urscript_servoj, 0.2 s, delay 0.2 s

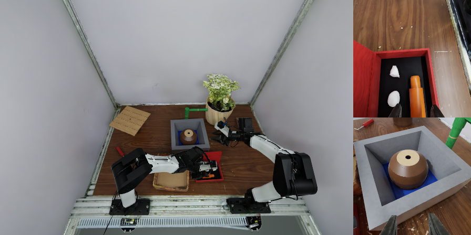R joints 2 86 50 -14 -52 -46, 343 -161 153, 35 80 -48, 92 -39 2, 40. L joints -60 102 53 0 23 24, 156 -103 65, -5 -72 -70, -100 7 0, 35. Camera -121 62 873, 65 0 -76, -1 -100 -1
servoj([0.0270, 1.5090, 0.8679, -0.2465, -0.9085, -0.8071]) # right
rq_move(148) # right
servoj([-1.0437, 1.7887, 0.9230, 0.0086, 0.4082, 0.4183]) # left
rq_move(160) # left

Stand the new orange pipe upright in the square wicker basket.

servoj([0.0226, 1.5253, 0.8490, -0.2271, -0.9501, -0.8106]) # right
rq_move(146) # right
servoj([-1.0492, 1.8014, 0.9034, 0.0523, 0.4059, 0.4217]) # left
rq_move(161) # left
